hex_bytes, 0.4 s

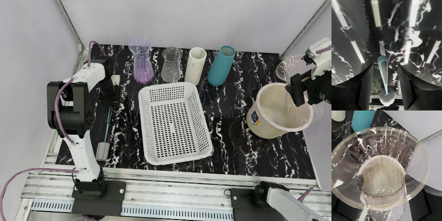R 386 428 314, -16 48 86, 82 -42 38, 68. L -245 777 403, 0 100 -3, 100 0 -6, 38. Camera 810, 1 89 45, 100 -2 0

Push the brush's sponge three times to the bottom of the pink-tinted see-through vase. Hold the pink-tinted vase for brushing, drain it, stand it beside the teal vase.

6FB8CE894672670646AFC7FB7FD576800819800726
